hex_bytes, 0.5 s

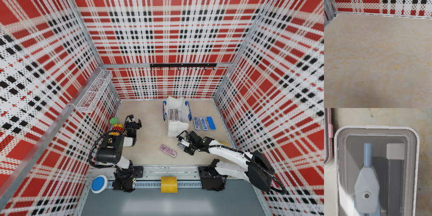R 185 836 278, -32 93 18, 51 1 86, 49. L -265 787 509, -20 32 93, 98 3 20, 91. Camera 895, -1 77 64, 100 1 0

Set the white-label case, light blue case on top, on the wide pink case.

A2964A8DD8107F07F7956800800800800800800000
